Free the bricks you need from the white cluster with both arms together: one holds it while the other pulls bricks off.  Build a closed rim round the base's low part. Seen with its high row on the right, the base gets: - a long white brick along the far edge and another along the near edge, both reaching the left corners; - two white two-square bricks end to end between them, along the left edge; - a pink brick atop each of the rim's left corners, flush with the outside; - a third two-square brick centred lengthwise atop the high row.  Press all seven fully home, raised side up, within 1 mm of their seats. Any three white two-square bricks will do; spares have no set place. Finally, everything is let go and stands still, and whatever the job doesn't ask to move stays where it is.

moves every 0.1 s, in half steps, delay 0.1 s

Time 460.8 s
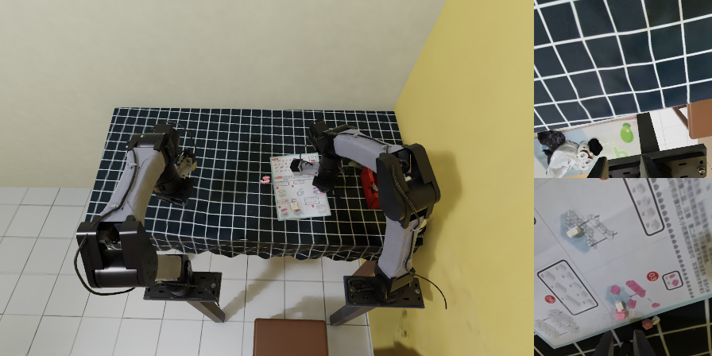C558 R544712368501600498534502594017 L437687343500600499596500472025

R503488490
R502486492
R500482498
R498478504506500502500
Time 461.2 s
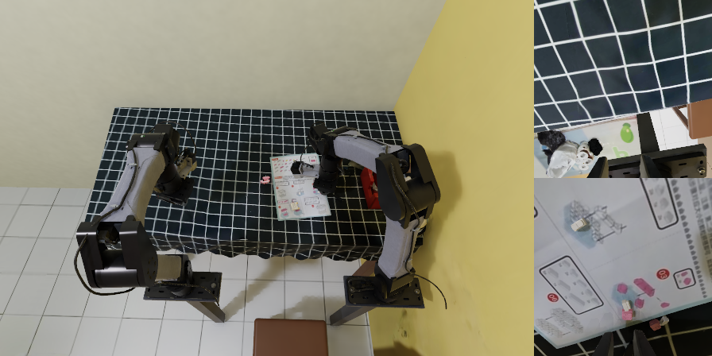C558 R544714366502600496534503594017 L437687343500600499596500472025

R498478504506500502500
R498478504506500502500
R498478504506500502500
R498478504506500502500
R498478504506500502500
R498480504
R498486502
R500494500
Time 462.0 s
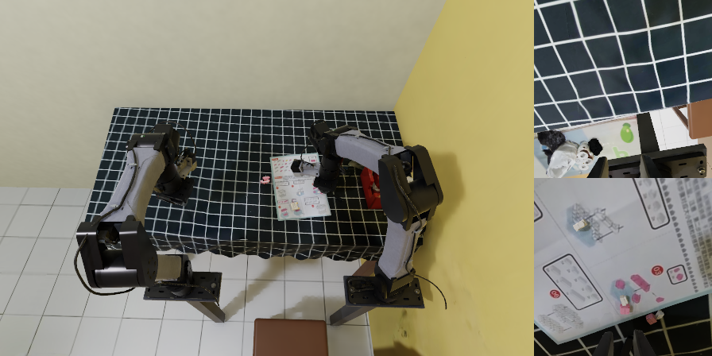C558 R544712367501600498534501594017 L437687343500600499596500472025

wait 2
R500504500
R498510500
R498514500
R498520500
R498522500
R498524502
